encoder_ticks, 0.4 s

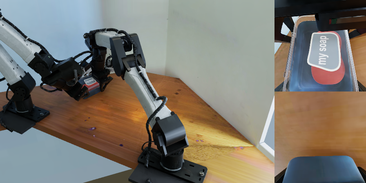R joints 58 153 144 -68 -7 68, 282 175 25, 2 26 -97, -16 -95 -26, 93. L joints -62 63 16 -15 -44 -29, 199 190 39, 77 4 -63, -21 -93 -31, 84. Camera -513 -475 571, 76 41 -50, 47 -88 -1
2705,3786,3691,1269,1966,2824,93,1345,2765,2225,1881,1543,1716,84

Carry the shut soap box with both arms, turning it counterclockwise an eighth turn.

2691,3699,3651,1270,2084,2830,94,1369,2730,2201,1902,1578,1728,77
